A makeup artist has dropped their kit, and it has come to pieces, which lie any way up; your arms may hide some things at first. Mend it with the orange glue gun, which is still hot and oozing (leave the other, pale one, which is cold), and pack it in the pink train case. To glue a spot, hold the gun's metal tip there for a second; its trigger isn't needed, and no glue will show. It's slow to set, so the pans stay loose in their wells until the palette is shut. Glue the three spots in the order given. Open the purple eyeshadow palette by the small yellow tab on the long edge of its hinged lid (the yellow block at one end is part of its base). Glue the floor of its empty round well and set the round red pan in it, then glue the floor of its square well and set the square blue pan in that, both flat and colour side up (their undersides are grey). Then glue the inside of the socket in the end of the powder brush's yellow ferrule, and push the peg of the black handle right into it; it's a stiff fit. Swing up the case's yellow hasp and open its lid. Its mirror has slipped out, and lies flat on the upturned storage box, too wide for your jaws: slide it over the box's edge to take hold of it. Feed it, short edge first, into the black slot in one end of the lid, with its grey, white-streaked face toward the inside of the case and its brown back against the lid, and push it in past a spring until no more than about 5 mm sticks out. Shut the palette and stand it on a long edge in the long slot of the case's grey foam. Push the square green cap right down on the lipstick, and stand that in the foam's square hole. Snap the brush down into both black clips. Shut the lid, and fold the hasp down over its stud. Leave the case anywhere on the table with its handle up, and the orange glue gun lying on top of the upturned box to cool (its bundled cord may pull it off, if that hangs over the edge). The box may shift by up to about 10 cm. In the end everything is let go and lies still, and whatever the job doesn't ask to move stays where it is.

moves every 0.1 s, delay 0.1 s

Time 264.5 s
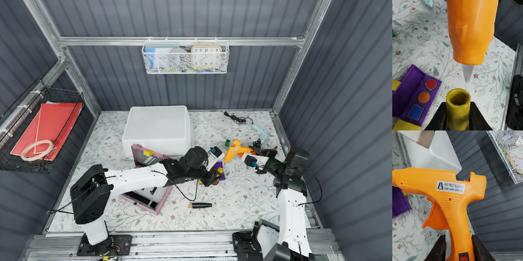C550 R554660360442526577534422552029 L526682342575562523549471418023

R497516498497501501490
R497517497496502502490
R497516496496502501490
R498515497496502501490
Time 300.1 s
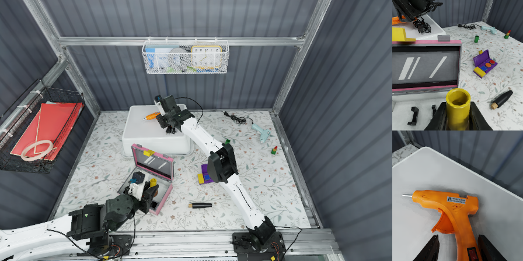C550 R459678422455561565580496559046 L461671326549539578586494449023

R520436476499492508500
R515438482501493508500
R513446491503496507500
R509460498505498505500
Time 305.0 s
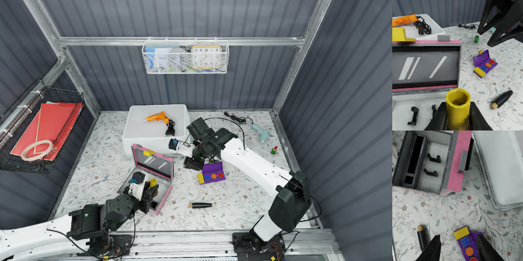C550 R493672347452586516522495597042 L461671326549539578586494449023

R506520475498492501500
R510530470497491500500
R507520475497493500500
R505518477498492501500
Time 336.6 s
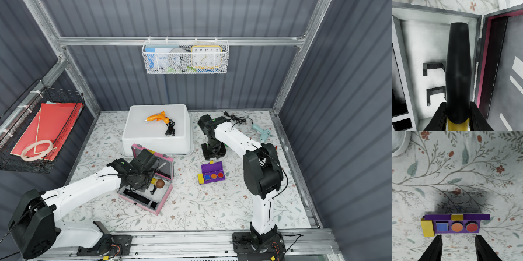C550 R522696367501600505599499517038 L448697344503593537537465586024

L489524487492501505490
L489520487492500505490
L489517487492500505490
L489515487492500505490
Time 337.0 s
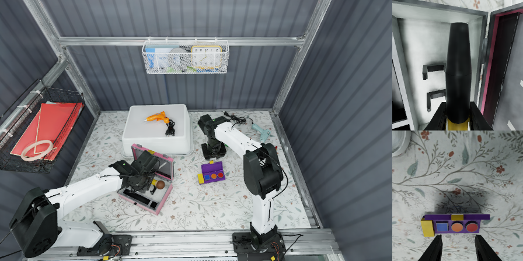C550 R522696367501600505599499517038 L448699344503593537537465586024

L489514487492500505490
L488514486492500505490
L488514486492500505490
L489512488493500504490
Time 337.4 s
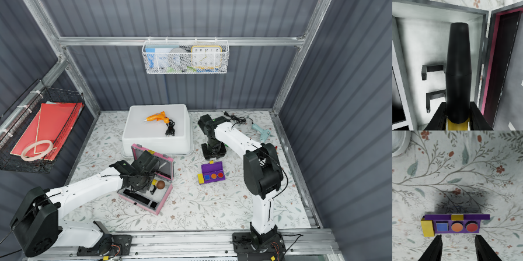C550 R522696367501600505599499517038 L447700343502593536537466586024

L491509490494500504490
L494505493496500502490
L497502496
L499501498
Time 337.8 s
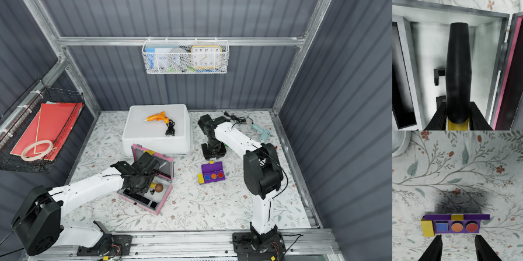C550 R522696367501600505599499517038 L445702341500595531538471588024

hold
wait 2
L501503500
L501506500501501500490
L502508500
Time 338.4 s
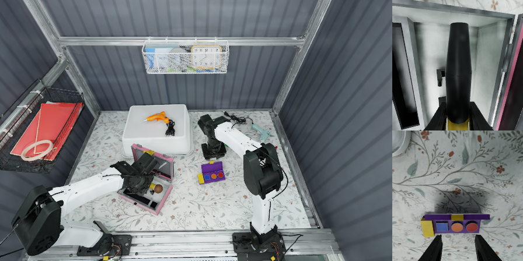C550 R522696367501600505599499517038 L444703340499595530538473588024

L504508502
L506506504503501499490
L506504505503501499490
L506503504503500499490
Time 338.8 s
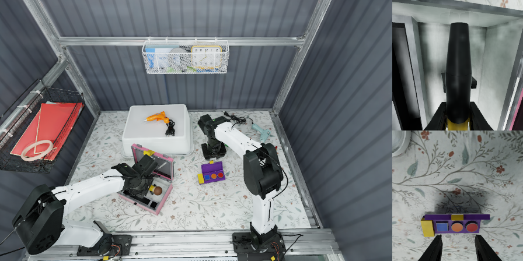C550 R522696367501600505599499517038 L444706339499596530539473588024

L505502504
L505501503
L504501503
L504500503
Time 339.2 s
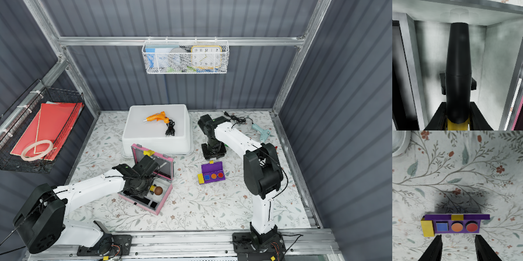C550 R522696367501600505599499517038 L444707340499595530539473588024

L504500503
L504500503
L503499503
L501499503
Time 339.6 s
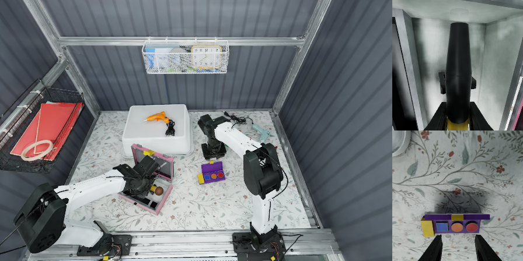C550 R522696367501600505599499517038 L445707340500595530539472588024

L500499502
hold
hold
hold
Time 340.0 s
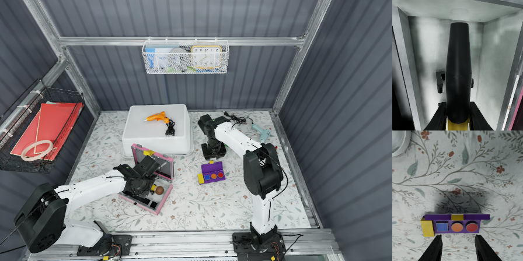C550 R522696367501600505599499517038 L446707340499595531539471588024

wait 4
L500501500
hold
hold
L501501500
L501501500
L500502500
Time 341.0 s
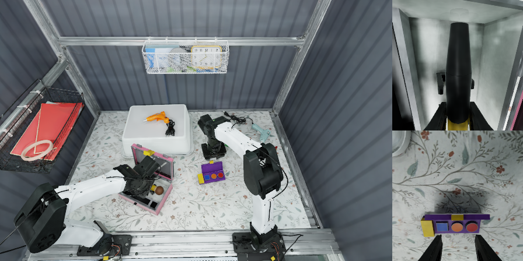C550 R522696367501600505599499517038 L445707340499595532539471588024

L500502500
L500502500
L500502500
L500502500
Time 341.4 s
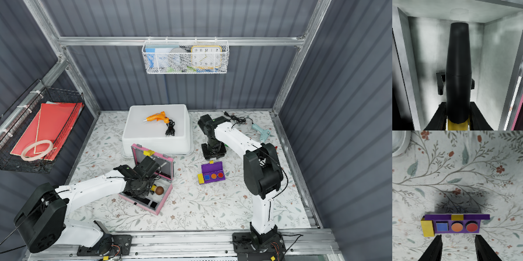C550 R522696367501600505599499517038 L445707340499595532539471587024

L500502500
L500502501
hold
L500502501
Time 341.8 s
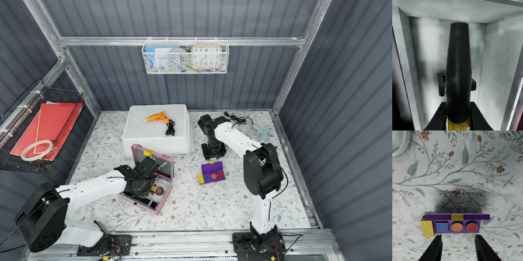C550 R522696367501600505599499517038 L445708340499595531539472588024

hold
L500502501
L500503500
L500504500
L500504500
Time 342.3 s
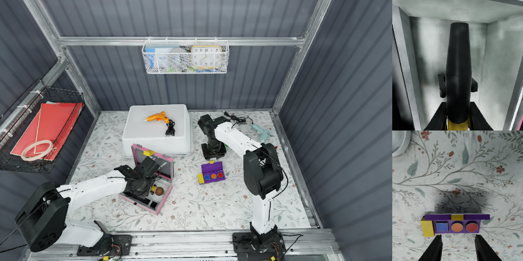C550 R522696367501600505599499517038 L445708340499595531539472588024

L500503500
L500503500
L500503500
L500503500
L500502500
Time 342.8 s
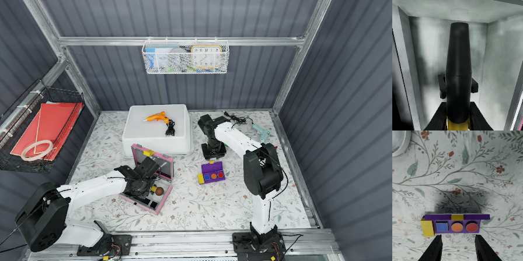C550 R522696367501600505599499517038 L445709340499595531539472588024

hold
hold
hold
L500504500
L500509500
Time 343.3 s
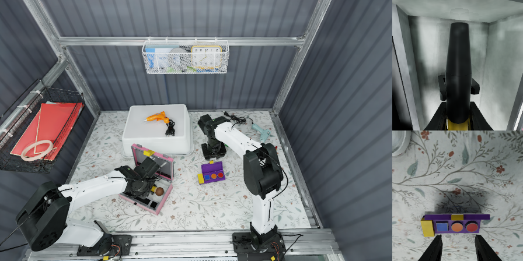C550 R522696367501600505599499517038 L445709340499595531539472588024

L500512500
L501512500
L502510500
L501512498
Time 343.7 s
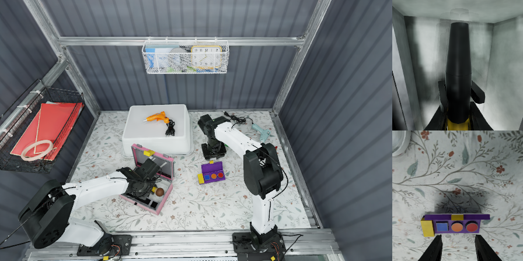C550 R522696367501600505599499517038 L445712341498595532539471587024

L501512498
L501512497
L501512496497501499490
L501512495497501499490
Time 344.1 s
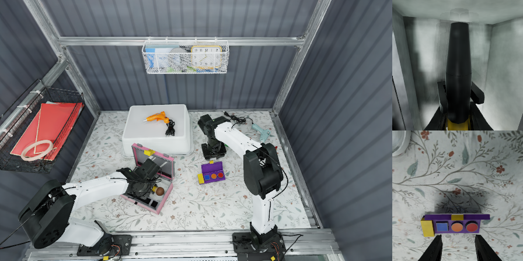C550 R522696367501600505599499517038 L445712341498594534539469587024

L501512494496501499490
L501508494496501499490
L501504494496501500490
L501504494496501500490
L501504494496501499490
L501504495497501499490
L502504495497501499490
L502504495497501499490
L502504495497501499490
L501504495497501499490
L501504495496501499490
L501504495496501499490
L502504494497501499490
L501504495497501499490
L501504495497501499490
L501504495497501499490
L501502497497501499514
L500500499497501500510
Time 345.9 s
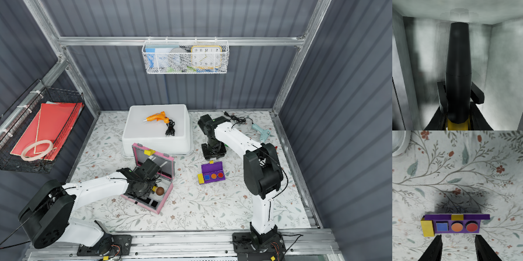C550 R522696367501600505599499517038 L445712342498594534538469587024

L500500499497501500509
L500498500
L500481501
L500467501
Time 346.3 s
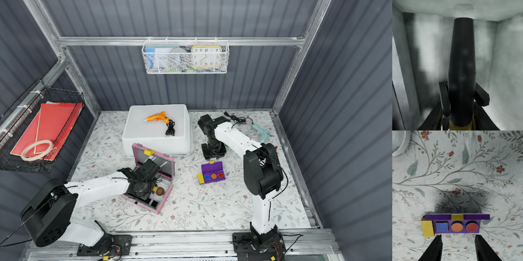C550 R522696367501600505599499517038 L445713341499595532539471587034

L500445501
L500429501
L497444498
L494468494
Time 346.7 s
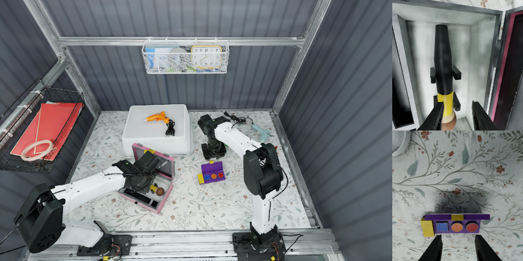C550 R522696367501600505599499517038 L448696344502593536538466586034

L490491488495500503500
L491496490496500503500
L494495494
L496494497
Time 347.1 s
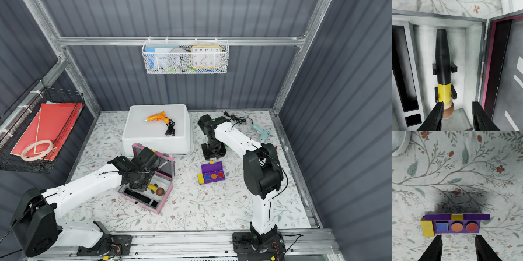C550 R522696367501600505599499517038 L446695342499595532539471587034

L497494498
L499493500
L501493502
L502495502
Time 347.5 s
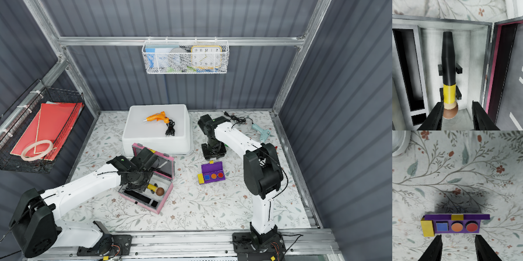C550 R522696367501600505599499517038 L445694341498595531539472588034

L502497502
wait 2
R499505501
R499509502500499501500
R499512502
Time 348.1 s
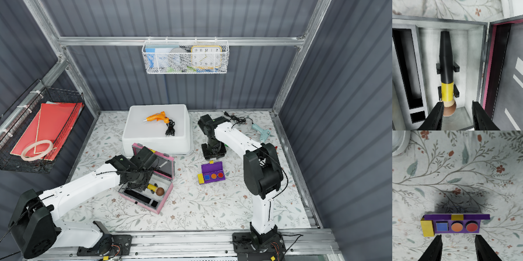C550 R522696367501600504599498517038 L445693341499595532539471587034

R498513503
R497512505
R497512505
R497512505
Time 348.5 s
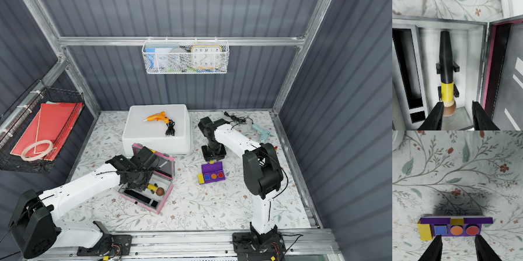C550 R522699367501600505598499518038 L445693341499595532539471587034

R498513504
R498513504
R498514504
R498514503
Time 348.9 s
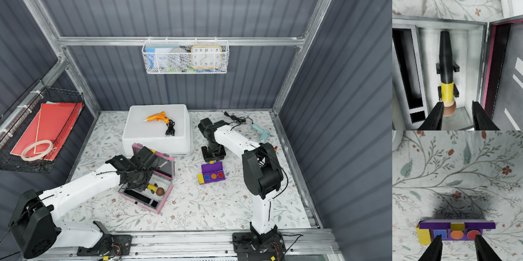C550 R522701367500600505598499518038 L445693341499595532539471587034

R498515503
R498515503
R498515503
R498514503
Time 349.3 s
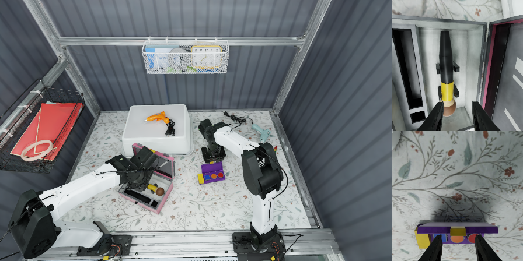C550 R521703367500600506598499518038 L445693341499595532539471587034

R498512502
R498511502
R499510502
R499510502
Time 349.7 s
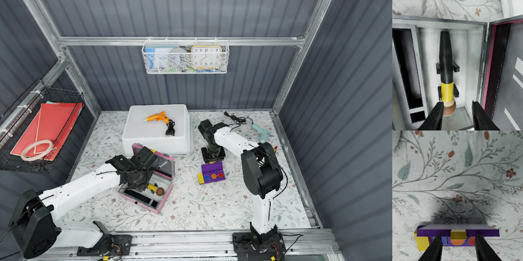C550 R521703368500600506598499518038 L445693341499595532539471587034

R499510501
R499509501
R499504501
R500502500
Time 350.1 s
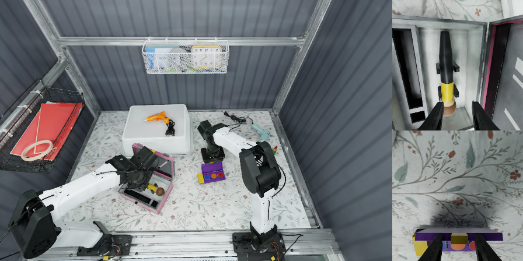C550 R521705368500600505598499518038 L445693341499595532539471587034

hold
hold
hold
hold
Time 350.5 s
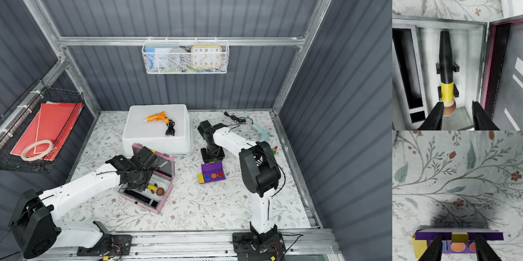C550 R521706368500600505598499519038 L446693341499595532539471587034

hold
R500500499500501500495
R500500499500501500495
R500500499500501500492
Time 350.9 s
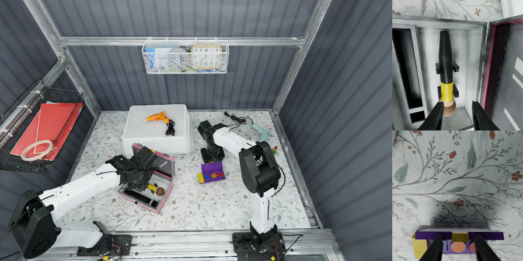C550 R521706368500600505598499519034 L446693341499595532539471587034

R500500499500501500492
R501500499500500500492
R501500500500500500492
R500499500500500500492
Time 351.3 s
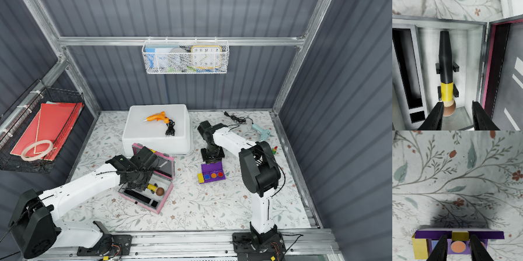C550 R521706368500600505598499519023 L446693341499595532539471587034

R500499500500500500492
R500499500501500500492
R500499500500500500492
R500499500500500500495
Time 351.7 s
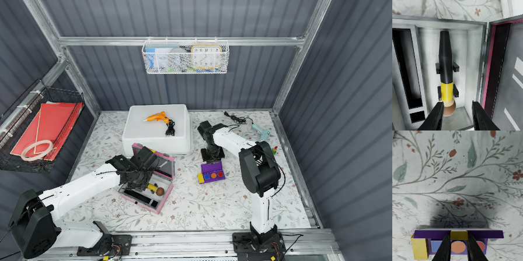C550 R521706368500600505598499519018 L446693341499595532539471587034

R500499501500500500495
R500499500500500500506
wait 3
R500498499505500501509
R501496497510500502500
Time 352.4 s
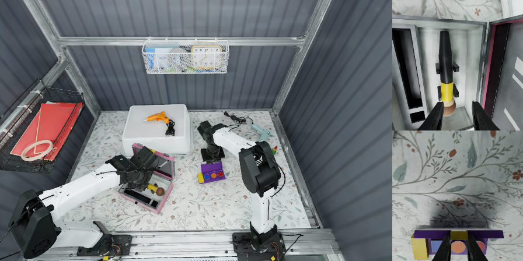C550 R521706368500600505598499519018 L446693341499595532539471587034

R501495496514500503500
R502495496515501503500
R500494499516501503500
R499493500517501503500
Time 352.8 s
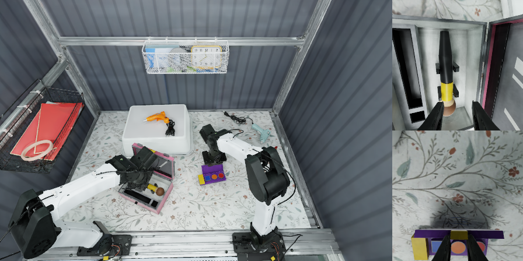C550 R522705365496598518598500519018 L446693341499595532539471587034

R500493499517502503500
R500492500517502503500
R500492499518502503500
R499492500518502503500
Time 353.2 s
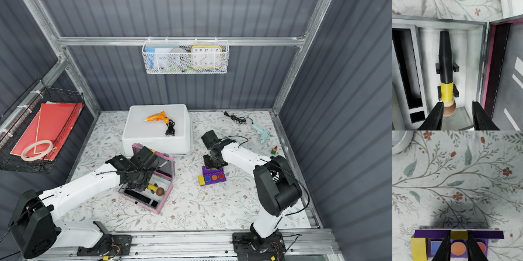C550 R522704364493595532598500519018 L446693341499595532539471587034

R499492500518501503500
R499492501518501504500
R500492501518501504500
R500492501519502504500
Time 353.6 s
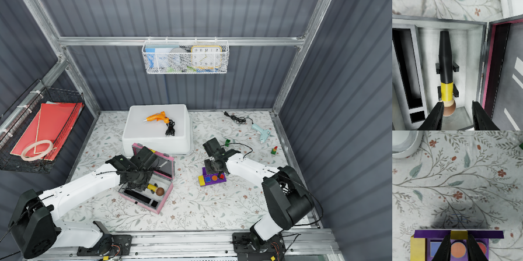C550 R523704361491588546598500520018 L446693341499595532539471587034

R500493501519502504500
R500493501519502504500
R500493501519502504500
R500494501518502504500
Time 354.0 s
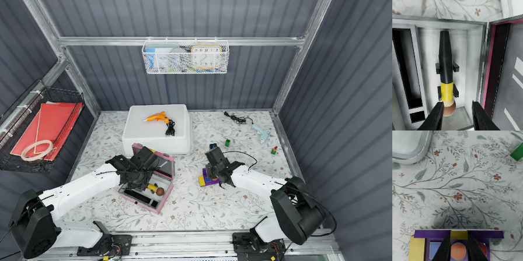C550 R523703360488580559598500520018 L446693341499595532539471587034

R500494499518502504500
R501495498518502504500
R501496494516502503500
R502497491514502503500
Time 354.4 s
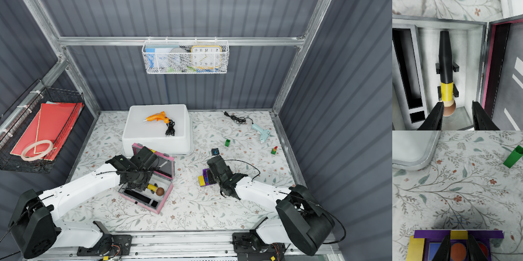C550 R523703358486569571598500520018 L446693341499595532539471587034

R503500488509501502500
R504503485506501501500
R504508485503501501500
R505512484
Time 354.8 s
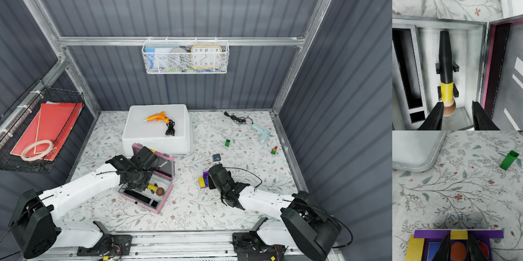C550 R523703355484562577598500520018 L446693341499595532539471587034

R506518484
R506522483
R507528482497501499500
R507533480495501498500
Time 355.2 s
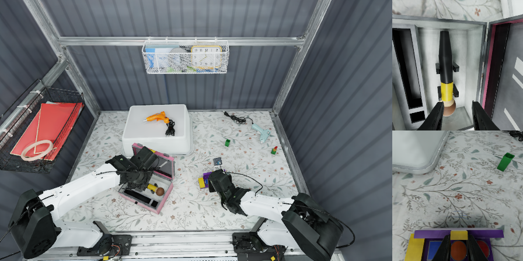C550 R524703353484556581598501518018 L446693341499595532539471587034

R507541480493500497500
R507547480491499497500
R508546480489498496500
R509545477486497494500
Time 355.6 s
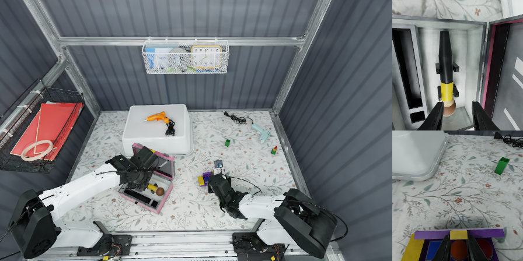C550 R523705354485550586599504515018 L446693341499595532539471587034

R510539476485496493500
R510539475484496492500
R510539475484496492516
R510539475484496492516
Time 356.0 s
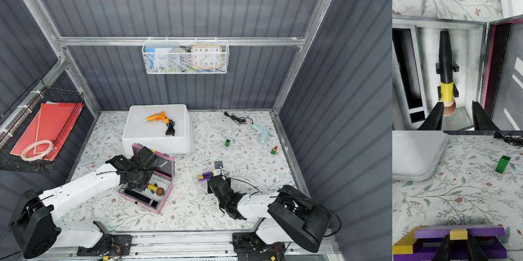C550 R523707354484551585599505515024 L446693341499595532539471587034

R511535478486496492510
R502508493496499500500
R499501498
hold
